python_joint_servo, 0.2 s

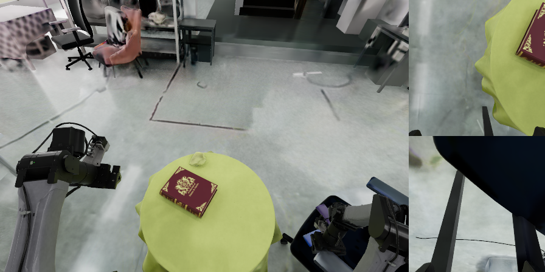R joints -24 122 53 -35 6 -19, 221 -459 -93, -25 1 -97, -7 -100 1, 71. L joints 14 76 98 -84 6 12, 272 400 314, 46 2 -89, 1 -100 -2, 92. Camera -46 67 850, 71 3 -71, 7 -100 2
right.servo_j([-0.411, 2.122, 0.932, -0.606, 0.103, -0.332])
right.gripper.move(0.071)
left.servo_j([0.236, 1.328, 1.718, -1.472, 0.100, 0.204])
left.gripper.move(0.092)

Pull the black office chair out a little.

right.servo_j([-0.493, 2.010, 0.731, -0.569, 0.161, -0.501])
right.gripper.move(0.070)
